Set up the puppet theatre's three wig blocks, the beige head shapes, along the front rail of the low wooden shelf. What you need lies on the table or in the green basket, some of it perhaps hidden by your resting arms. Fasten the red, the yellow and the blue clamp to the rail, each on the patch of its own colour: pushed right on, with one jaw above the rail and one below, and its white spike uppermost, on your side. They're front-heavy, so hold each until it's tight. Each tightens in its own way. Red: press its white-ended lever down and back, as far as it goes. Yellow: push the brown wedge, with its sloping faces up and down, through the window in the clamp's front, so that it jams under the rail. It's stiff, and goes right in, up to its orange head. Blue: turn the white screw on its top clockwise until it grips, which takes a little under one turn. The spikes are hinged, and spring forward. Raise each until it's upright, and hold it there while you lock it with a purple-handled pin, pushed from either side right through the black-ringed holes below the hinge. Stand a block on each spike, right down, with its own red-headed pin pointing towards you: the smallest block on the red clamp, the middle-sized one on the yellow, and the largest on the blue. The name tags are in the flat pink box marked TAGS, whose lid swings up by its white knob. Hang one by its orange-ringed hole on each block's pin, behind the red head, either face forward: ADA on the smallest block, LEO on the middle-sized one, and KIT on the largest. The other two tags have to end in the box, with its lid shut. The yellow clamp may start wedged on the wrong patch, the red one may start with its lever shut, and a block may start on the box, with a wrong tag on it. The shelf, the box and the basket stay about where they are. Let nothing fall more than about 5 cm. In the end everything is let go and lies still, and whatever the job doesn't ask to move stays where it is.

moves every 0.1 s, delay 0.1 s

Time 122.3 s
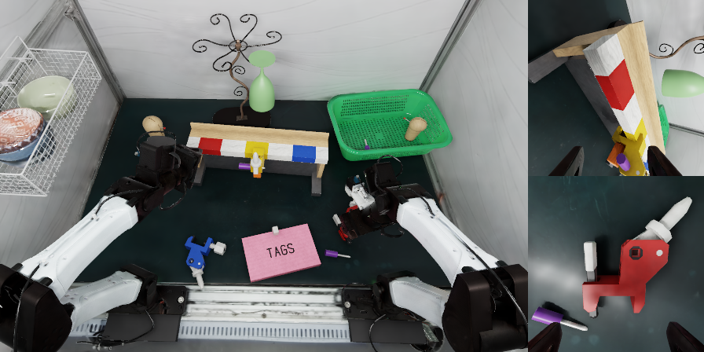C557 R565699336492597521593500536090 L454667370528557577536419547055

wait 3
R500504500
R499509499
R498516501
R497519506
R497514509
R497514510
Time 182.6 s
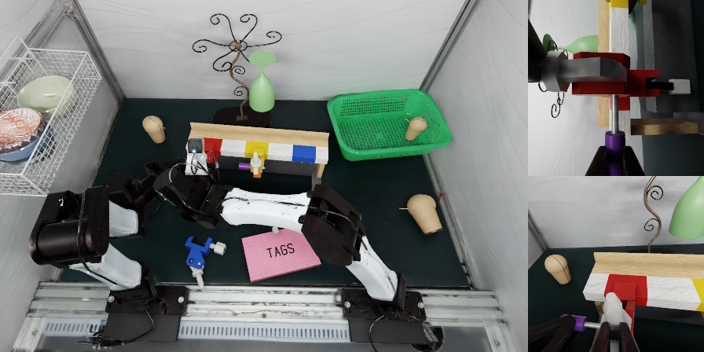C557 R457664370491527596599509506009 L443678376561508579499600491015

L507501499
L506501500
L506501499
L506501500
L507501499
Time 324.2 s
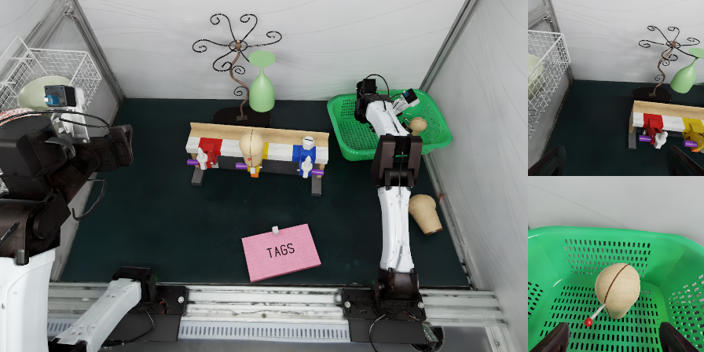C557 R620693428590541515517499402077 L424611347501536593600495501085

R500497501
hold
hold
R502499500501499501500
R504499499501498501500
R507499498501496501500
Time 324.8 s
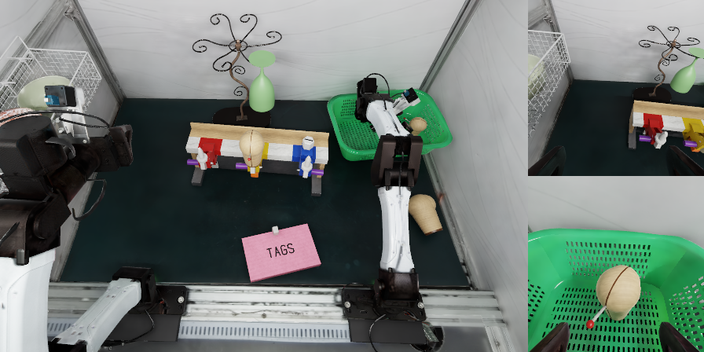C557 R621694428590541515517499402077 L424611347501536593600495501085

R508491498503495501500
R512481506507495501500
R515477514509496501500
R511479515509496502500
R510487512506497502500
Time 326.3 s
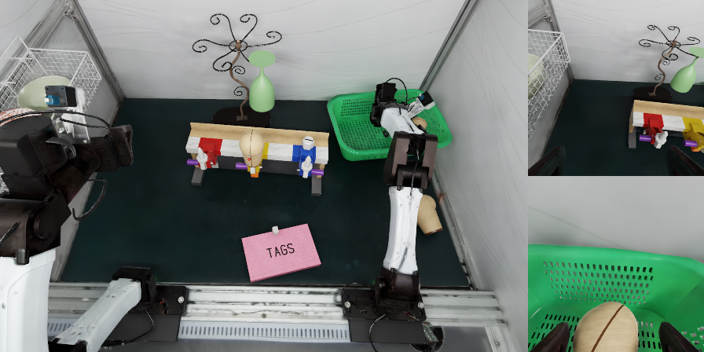C557 R634695428591539517519499402077 L424611347501536593600495501085

R498506507501496503500
R496505507501496502500
R497505506501497502494
R497506505500497502494
R497506504500498502488
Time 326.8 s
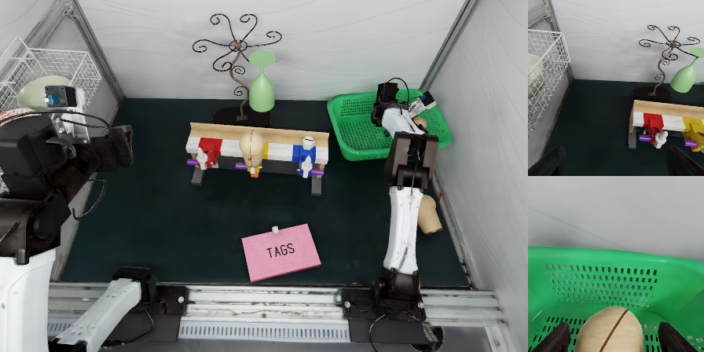C557 R635696429590539518520501402074 L424611347501536593600495501085

R497505502500498501488
R498504501500499501488
R499504500499499500488
R499500500500500500488
R500500500500500500488
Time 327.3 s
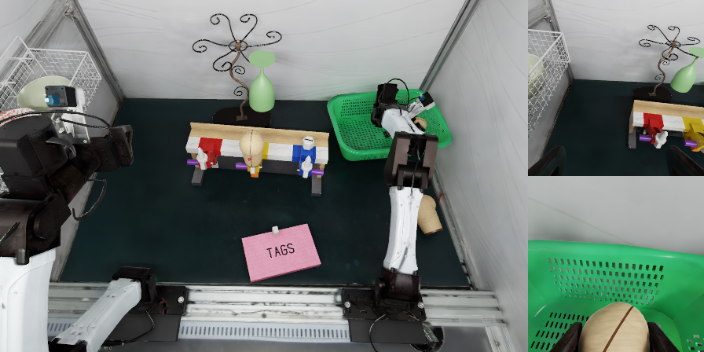C557 R634697430589541520522501402054 L424611347501536593600495501085

R500500499500500500488
R500500499500500500494
R500500499500500500494
R500500499500500500494
R500500499499500500504
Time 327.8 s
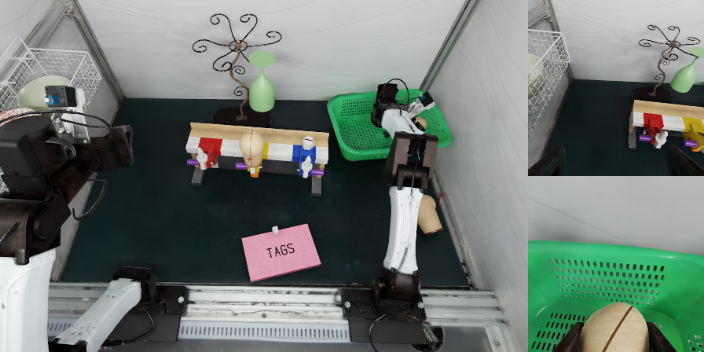C557 R634697430589540520522501402052 L424611347501536593600495501085

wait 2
R500491499
R500482499
R490466501500498501500
R480450505503497502500
R459439509508493504500
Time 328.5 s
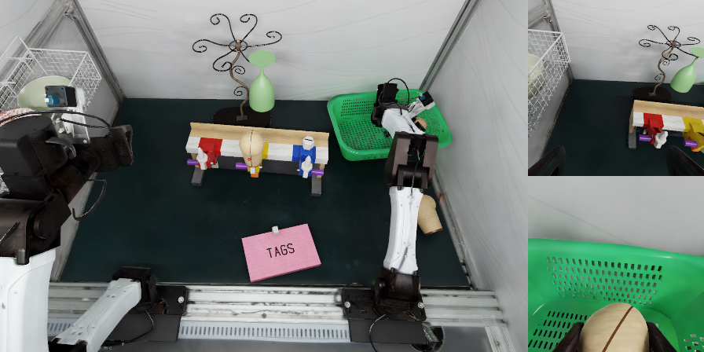C557 R634697429589542519522498402052 L424611347501536593600495501085

R436429515514489506500
R419425515518486508500
R413428513519485509500
R416438505518485511500
R421446500516486512500
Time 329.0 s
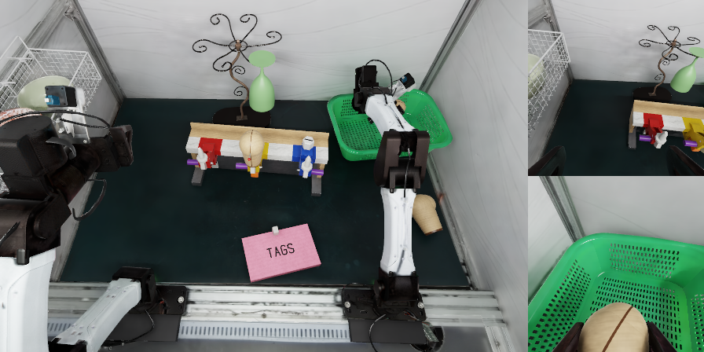C557 R607679435580545539538510408052 L424611347501536593600495501085

R428452494515487513500
R430451493515488513500
R434451489514489512500
R437449488514489512500
R442451484512489512500
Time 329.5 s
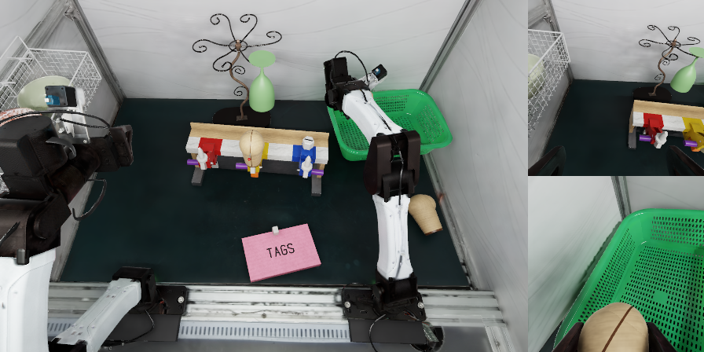C557 R578669434565549558552526419052 L424611347501536593600495501085

R445452481511490511500
R450453479511490510500
R452454477510490510500
R454454475509490509500
R455451475510490509500
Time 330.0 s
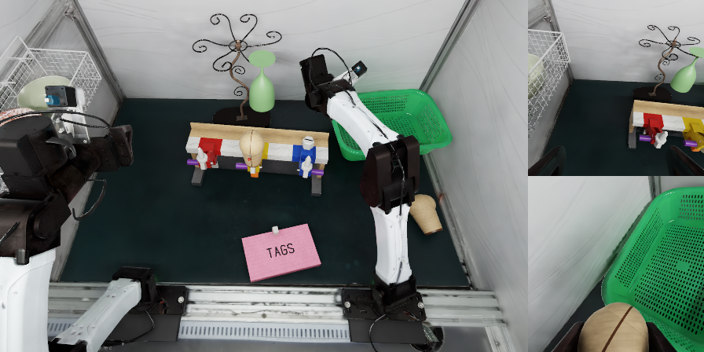C557 R556659427550551570561537430052 L424611347500536593600495501085

R458451472509490507500
R460451469508490506500
R463449467508489504500
R467449464508489503500
R471446461507488499500
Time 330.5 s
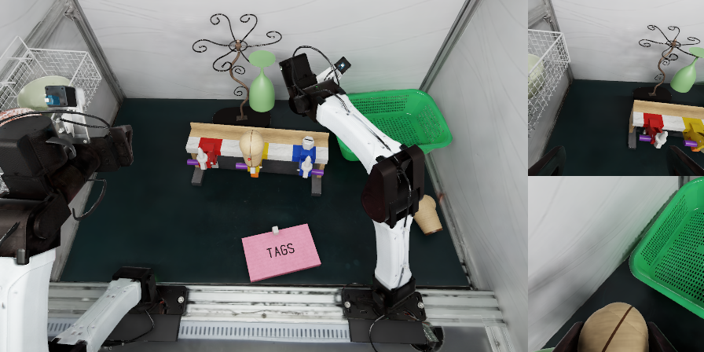C557 R538648418536549579569543442052 L424611347500536593600495501085

R474443459507488495500
R475441457507486490500
R476443455507485486500
R469449455507482482500
R461455456507479480500
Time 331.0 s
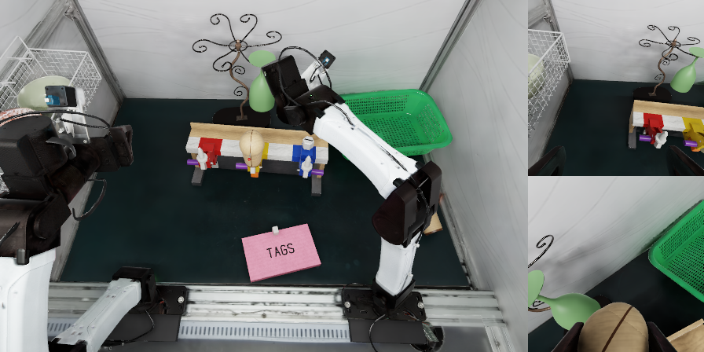C557 R523633402522544587583538459052 L424611347500536593600495501085

R446468459507474481500
R435477463507471482500
R429485466507469486500
R424489468507468489500
R421495468507467491500
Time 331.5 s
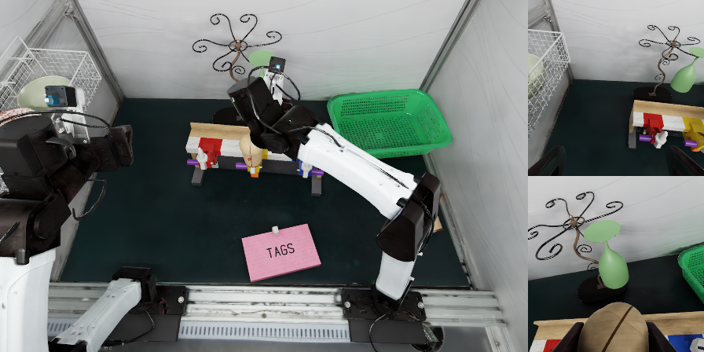C557 R498629387499540592599516495052 L424611347500536593600495501085

R418500467507467491500
R417507464508467492500
R417508462509467492500
R431506475508473496500
R444501490508480499500
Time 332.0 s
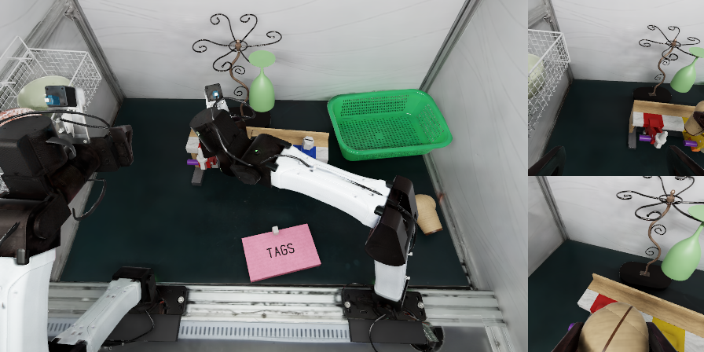C557 R468636373467540586593499536052 L424611347500536593600495501085

R466493501506488503500
R480482503506494506500
R487474502505496509500
R488473502504497510500
R488474503504498511500
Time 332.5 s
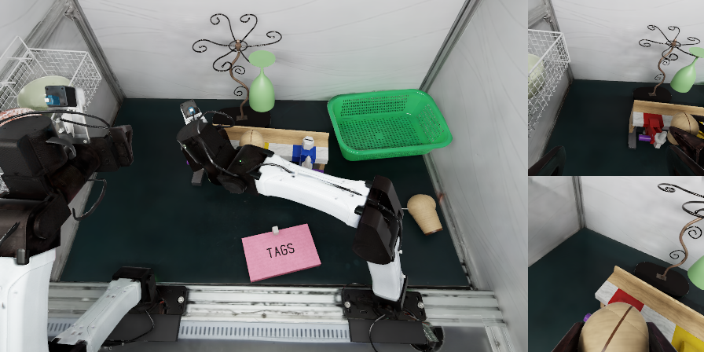C557 R459643371461541582588490547052 L424611347500536593600495501085

R488474502504498511500
R488474502504498511500
R490476502503498511500
R492482502502499509500
R496492500501500505500
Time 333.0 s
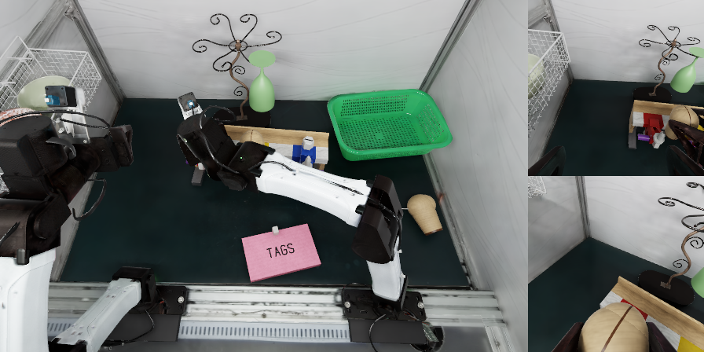C557 R457637372455535582587496549052 L424611347500536593600495501085

R502504500
R505510500499502496500
R505511499498501495500
R505511499498501495500
R505511500499501495500
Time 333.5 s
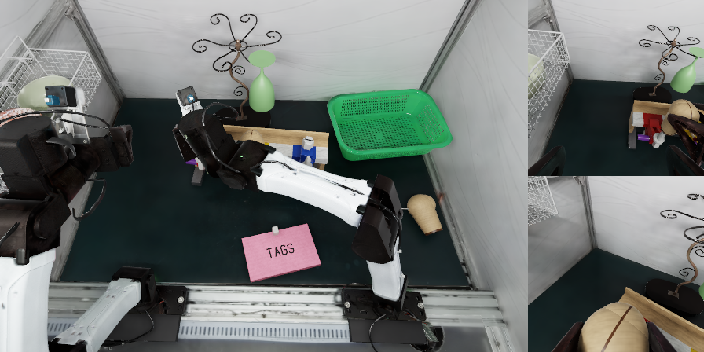C557 R455633372453531582587500549052 L424611347500536593600495501085

R504509500499501496500
R503507500499501497500
R502504500
R502502500
hold
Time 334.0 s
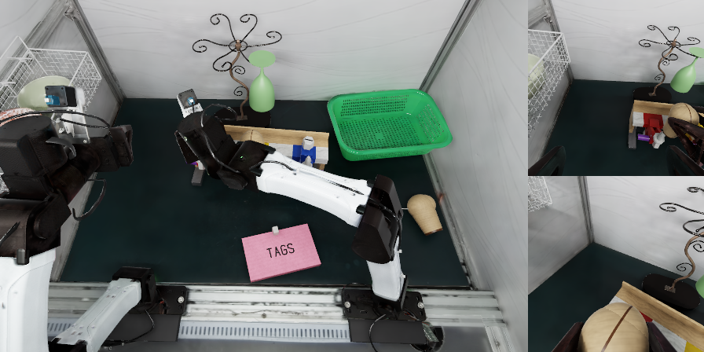C557 R456636372455534582587498549052 L424611347500536593600495501085

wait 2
R497500500
R494500500
R492499500
R493501499
R495499499
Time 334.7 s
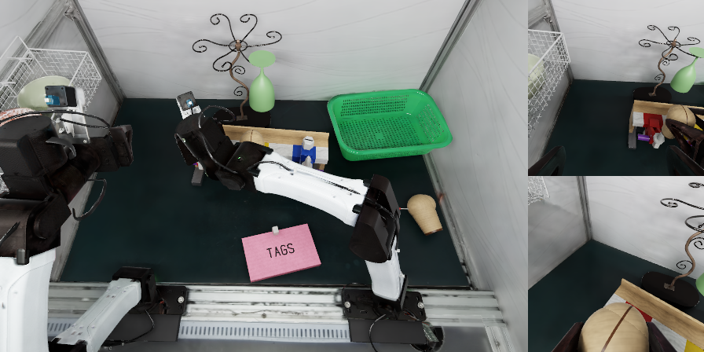C557 R456638372456536582587496548052 L424611347500536593600495501085

R497495499
R498498499
R498501500
R498501500
R499502499
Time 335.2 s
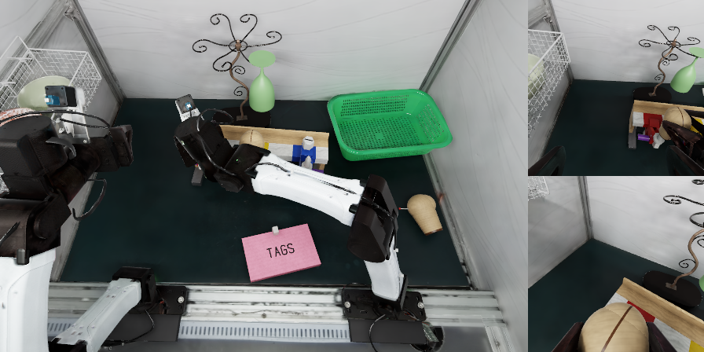C557 R455640373456536582587497548052 L424611347500536593600495501085

R499503499
R500502499
R500503500
R501504500
R501504500
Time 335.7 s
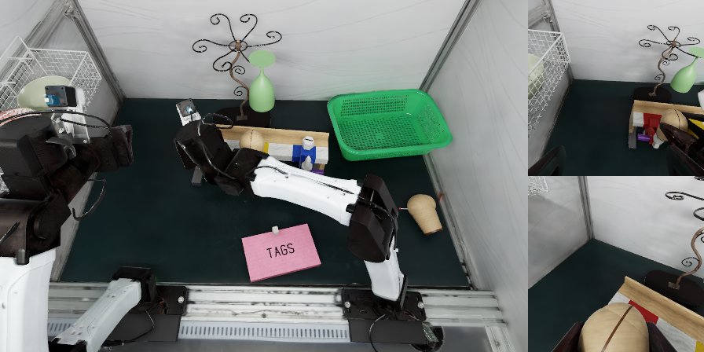C557 R454642373455535582587498548052 L424611347500536593600495501085

R502505500
R501504501501500501500
R501503501
R501503501
R501503501
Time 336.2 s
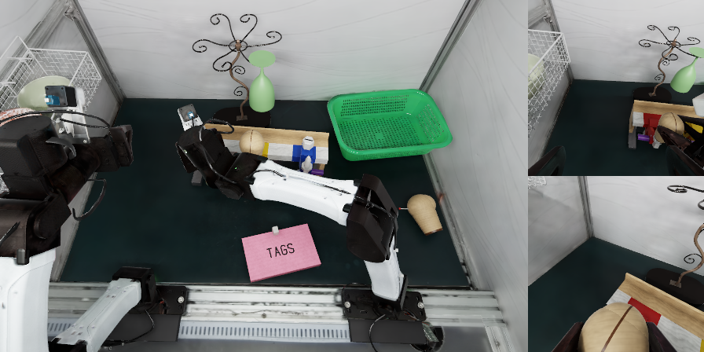C557 R454646373455535582587498548052 L424611347500536593600495501085

R501502501
R501502501
R500503501
R500503501
R500504502
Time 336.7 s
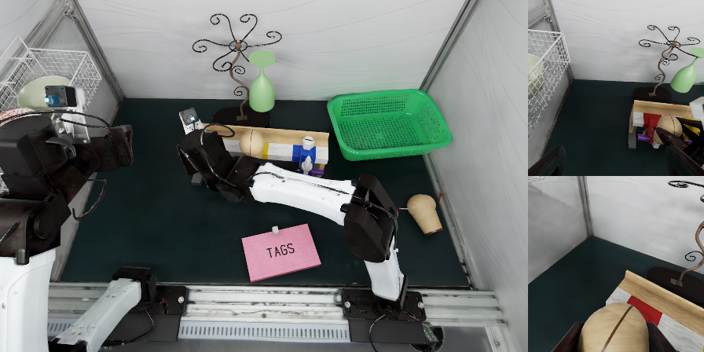C557 R454649373455534583588498548052 L424611347500536593600495501085

R500505502
R500505502
R500505502
R500500500500500500500
hold
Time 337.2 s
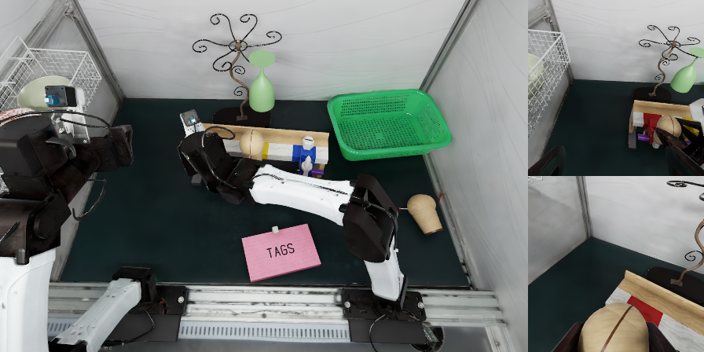C557 R454649373456533583588499547052 L424611347500536593600495501085

hold
hold
R501500501500500500524
R501500501500500500524
R501500501500500500516
hold
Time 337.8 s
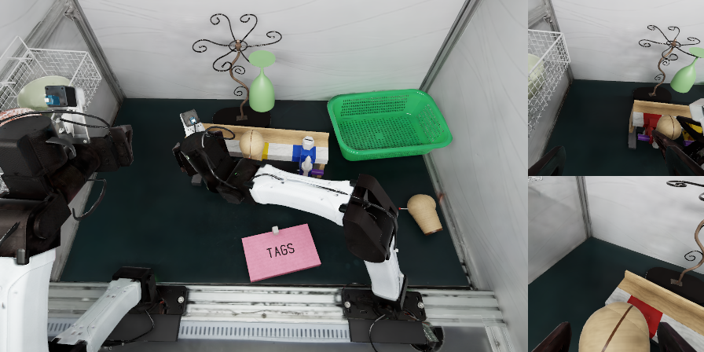C557 R454649373456533583588499547074 L424611347500536593600495501085

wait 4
R506495488
R512490476
R527468481504503496500
R538437488510506495500
R549413507516510491514
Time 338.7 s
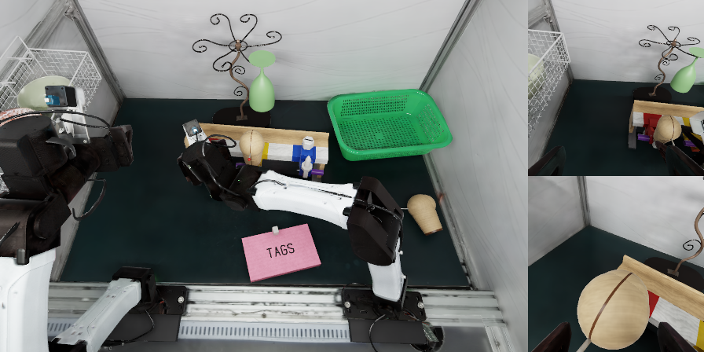C557 R458652368458537583588493548075 L424611347500536593600495501085

R556407521519513486514
R563419533517515480508
R573438541513517474500
R581466544506517471500
R584484543501516470500
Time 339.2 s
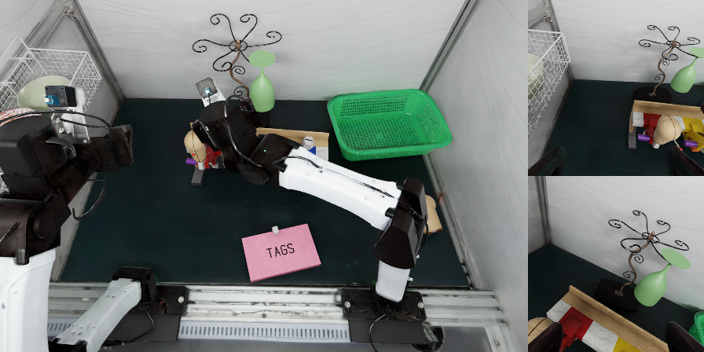C557 R478625378478528593590470531088 L424611347500536593600495501085

R584499539497514472500
R582506535494512474500
R581511529491510477500
R580518524489509479500
R579526518486508482500
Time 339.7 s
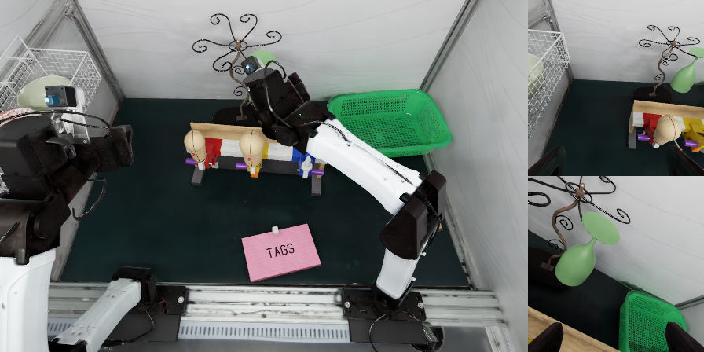C557 R511630396509538592580442516088 L424611347500536593600495501085

R577530514484507484500
R575531508483507487500
R574531503483506489500
R574532495482506492500
R573532491481506494500
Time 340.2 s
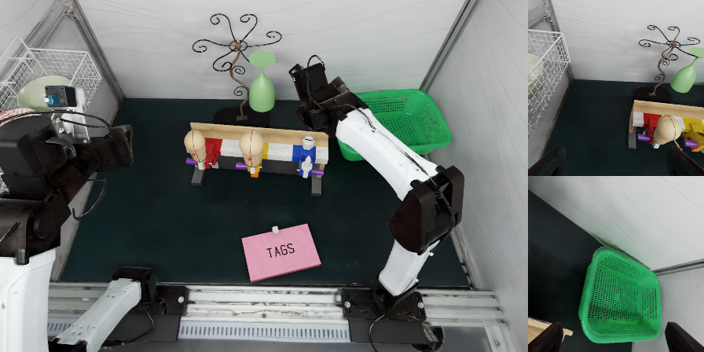C557 R545646403531554578570431520088 L424611347500536593600495501085

R571532485481507496500
R569534480481507498500
R568536472480507499500
R566536467479507501500
R563534461480508503500
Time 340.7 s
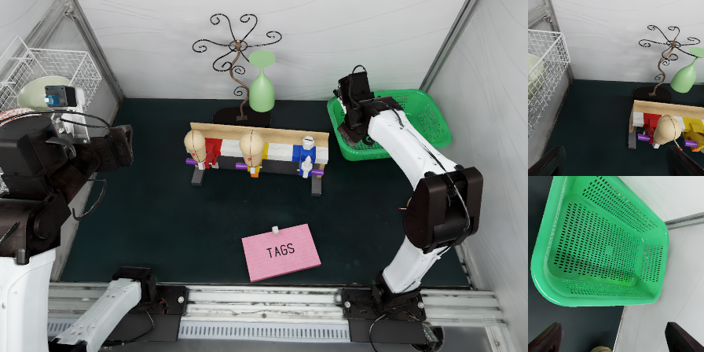C557 R576663397545571555570434527088 L424611347500536593600495501085

R559533457480508504500
R555534450479508506500
R551534445479509508500
R546534439479510511500
R541533434480510512500
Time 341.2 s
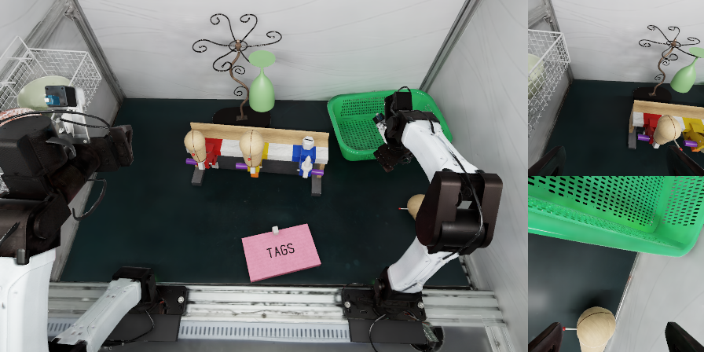C557 R603680378547585525579447530088 L424611347500536593600495501085

R533532430481510514500
R526532427481511516500
R516529441486508514500
R509527455489505512500
R500516475494501508500
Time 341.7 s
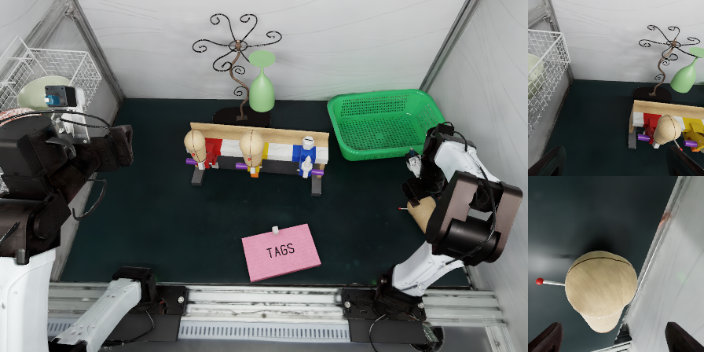C557 R618695352534594496592467523088 L424611347500536593600495501085

R496505491498498505500
R495499499500498503500
R496498498500498503500
R496498497500498503500
R496498497
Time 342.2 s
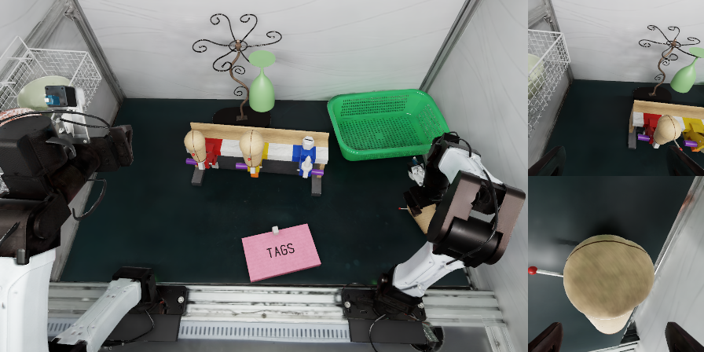C557 R619698348530595493593472523088 L424611347500536593600495501085

R496498497
R497497497
R498498496
R498499497
R499500498
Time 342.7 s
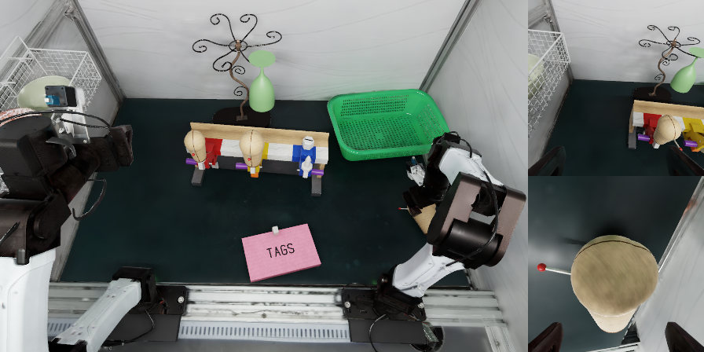C557 R618698348528596494593474525088 L424611347500536593600495501085

hold
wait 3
R502501499499500501500
R503502498499500503500
R505504496498500505500
R506506495498500507500
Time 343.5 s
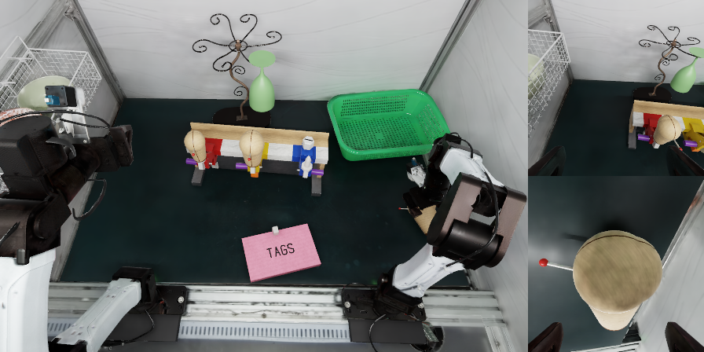C557 R618698347527596493594476525088 L424611347500536593600495501085

R506513497498499506500
R505520500498499505500
R503518502499498503500
R503520502
R503518502
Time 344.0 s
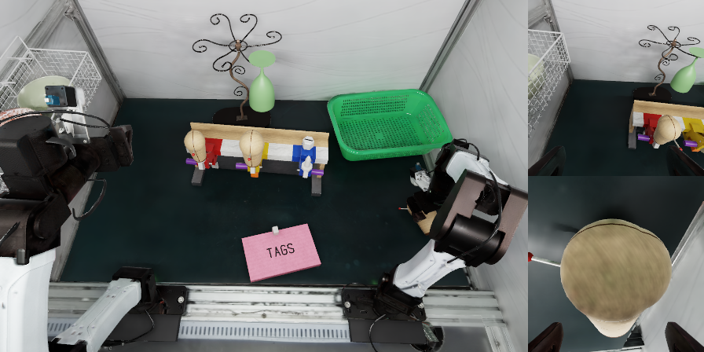C557 R620701345522597491595481525088 L424611347500536593600495501085

R504519503
R504518503
R504515503
R504513503
R504514502
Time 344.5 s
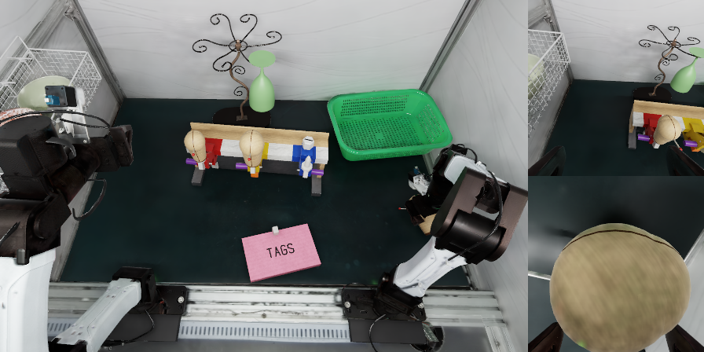C557 R620706344522597492595481526088 L424611347500536593600495501085

R503515501
R503516501
R502513501
R502510502
R501507501
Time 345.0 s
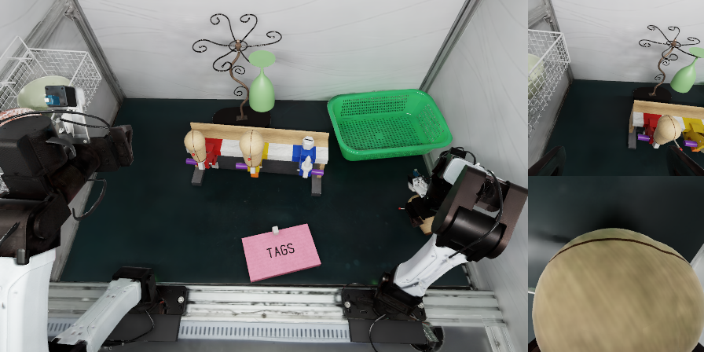C557 R621708344522597492595481526088 L424611347500536593600495501085

R501507501
R501507501499501501491
R501507500499500501491
R501506500499500501482
R501503501500500500482
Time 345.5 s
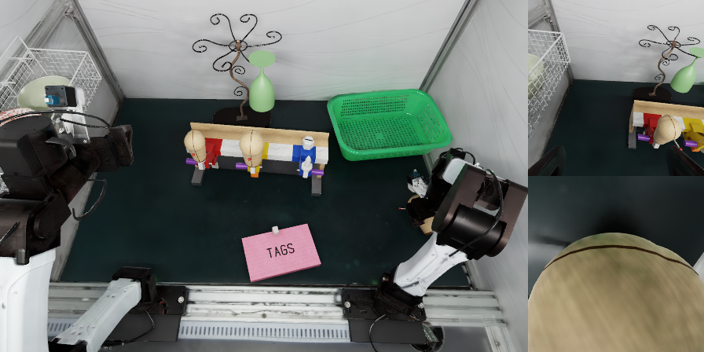C557 R621710345521597491595481526077 L424611347500536593600495501085

R500501501500500500482
R500500500500500500482
R500500500500500500482
R500500500500500500491
R500500500500500500491
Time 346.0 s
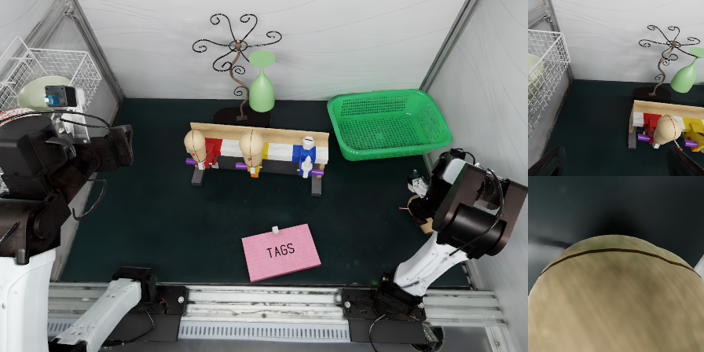C557 R622710345521597492595481526062 L424611347500536593600495501085

R500500500500500500491
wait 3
R500491500
R500482500
R493467508503498502490
R488453518508496503490
R473445536518492508490
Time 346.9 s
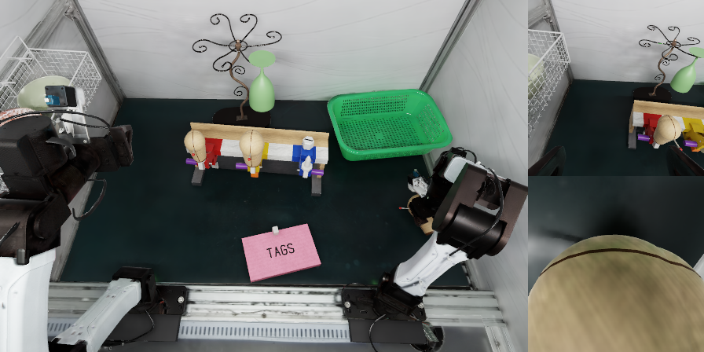C557 R621707345519598491595483526062 L424611347500536593600495501085

R458444549525487512490
R443446554528483517490
R436447554529480519490
R432444550530479521490
R430438547531478521490
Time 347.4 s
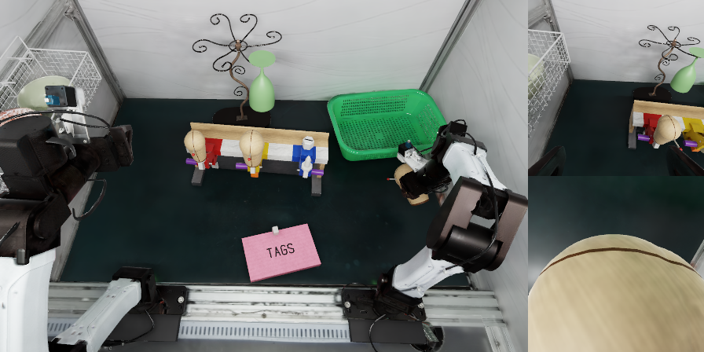C557 R606691362504598520592489538062 L424611347500536593600495501085

R428432541531476522490
R426427537532475522490
R425424529531473522490
R423422521531472522490
R424422511529471522490
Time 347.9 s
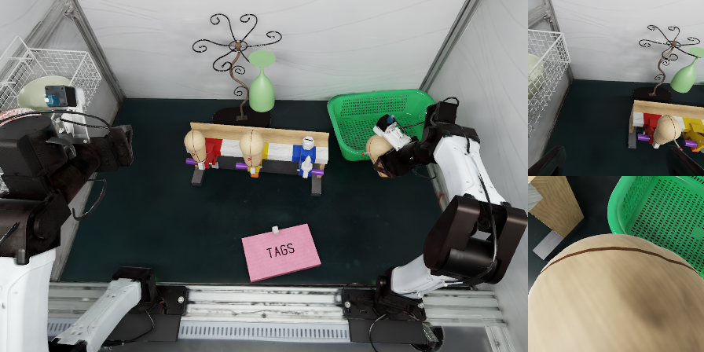C557 R580673375471585545580496560062 L424611347500536593600495501085

R426423503528470522490
R430427494525469521490
R433430488524469521490
R437436480522468520490
R439441475520468520490
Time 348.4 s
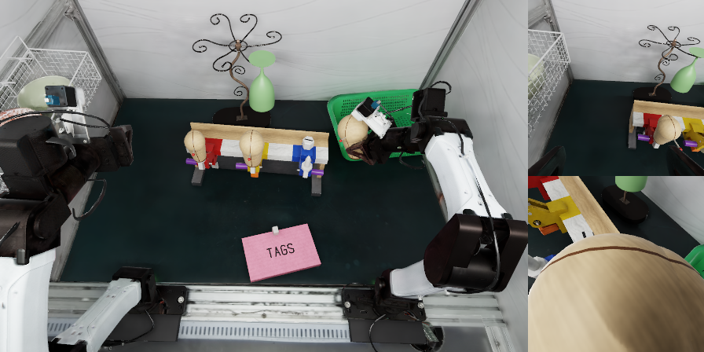C557 R555654375437563546556495583062 L424611347500536593600495501085

R444452472516467520490
R447463469513467520490
R453473473510471518490
R458483477506476516490
R465489483505482513490
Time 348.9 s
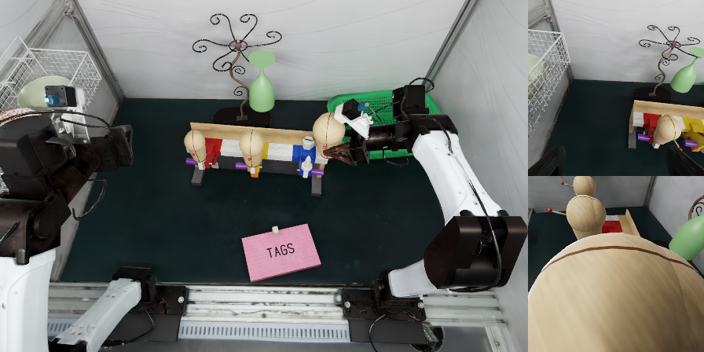C557 R536646367414544525524493597062 L424611347500536593600495501085

R469492488504487511490
R479492492504491508490
R487490496504495506490
R493488498503497505490
R495489497502497505490
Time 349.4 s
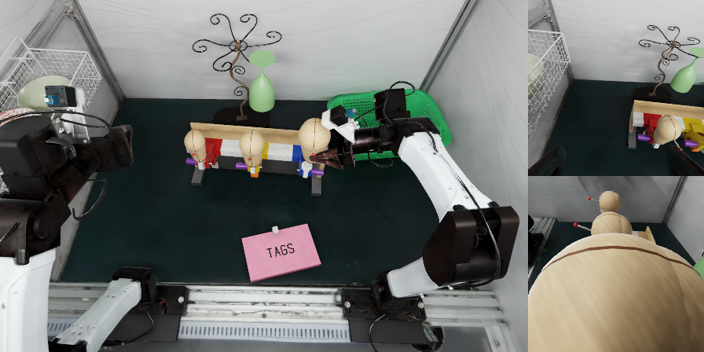C557 R528646364409538515513491599062 L424611347500536593600495501085

R495489496502497505490
R495489496501497505490
R496490496501498504490
R497493497
R498495498
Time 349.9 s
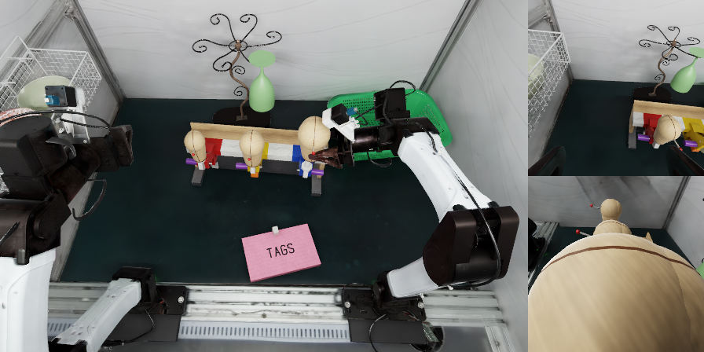C557 R527645364407534514512491599062 L424611347500536593600495501085

R499496498
R500498498
R501498498
R501499499
R500499499
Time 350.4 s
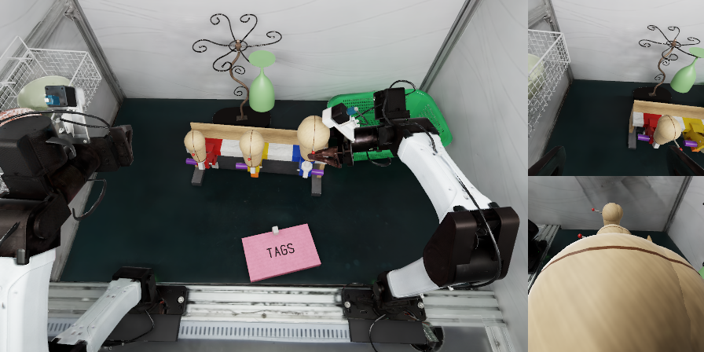C557 R526644364407533514511491599062 L424611347500536593600495501085

hold
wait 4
R500501500
R499501499
R499504499
R500506500
